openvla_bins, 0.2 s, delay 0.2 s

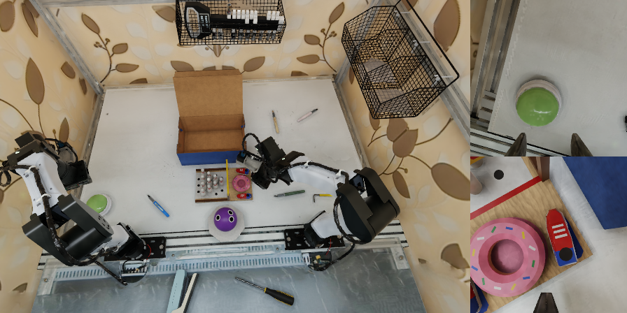R 71 76 924, -40 24 88, 46 -78 42, 0. L -500 85 806, -6 33 94, 92 -35 18, 38. Camera 889, -1 -48 -88

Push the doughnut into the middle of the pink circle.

129 129 131 129 127 128 0 128 128 128 128 128 128 105
